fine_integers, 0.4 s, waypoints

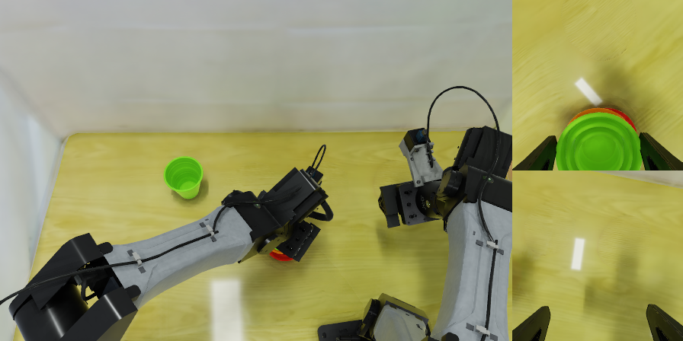R 213 -316 127, 41 4 -91, 8 -100 -1, 91. L 215 -103 64, 30 -29 -91, -70 -71 -1, 76. Camera -38 -10 820, 44 -6 -89, -14 -99 0
21274,-31591,12730,-30418,-1187,-6617,9146,21527,-10311,6363,27053,-11178,5956,7566

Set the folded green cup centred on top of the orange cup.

21272,-31595,12729,-30404,-1191,-6619,9220,21471,-10214,6207,27074,-11190,5925,7085
